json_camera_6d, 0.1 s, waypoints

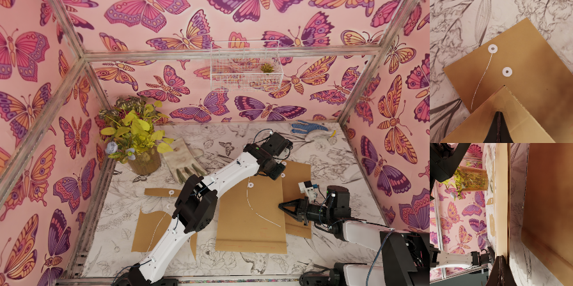R 243 228 847, -86 -8 50, 35 64 69, 3. L 233 101 936, 42 24 87, 66 58 -48, 0. Camera 904, -2 -63 -78
{"right": {"position": [0.243, 0.228, 0.847], "rotation": [0.370, -0.769, 0.522, 0.345, 0.635, 0.691], "gripper": 0.003}, "left": {"position": [0.233, 0.101, 0.936], "rotation": [0.624, -0.777, -0.086, 0.657, 0.581, -0.481], "gripper": 0.000}}

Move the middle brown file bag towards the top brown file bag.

{"right": {"position": [0.216, 0.239, 0.852], "rotation": [0.329, -0.784, 0.527, 0.355, 0.620, 0.700], "gripper": 0.000}, "left": {"position": [0.233, 0.101, 0.937], "rotation": [0.625, -0.775, -0.096, 0.652, 0.585, -0.482], "gripper": 0.000}}
